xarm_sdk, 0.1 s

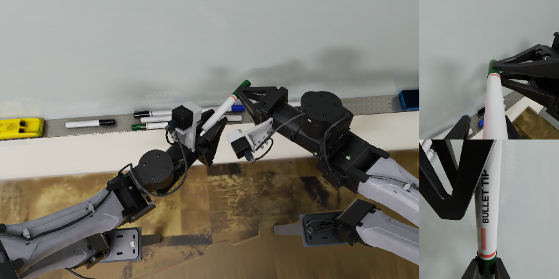R 282 -62 245, 68 68 -27, 19 19 96, 17. L 242 -3 221, 71 -70 -8, -66 -71 24, 33. Camera 16 21 811, 29 -1 -96, -7 -100 -1
right.set_servo_cartesian([281.6, -62.4, 244.6, 105.7, 0.0, 134.7])
right.set_gripper_position(161)
left.set_servo_cartesian([242.1, -3.0, 220.8, 108.8, -75.3, 27.3])
left.set_gripper_position(306)

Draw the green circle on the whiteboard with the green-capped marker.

right.set_servo_cartesian([281.6, -62.4, 244.7, 105.7, 0.0, 134.7])
right.set_gripper_position(0)
left.set_servo_cartesian([245.5, -8.9, 242.6, 94.3, -75.0, 40.8])
left.set_gripper_position(316)
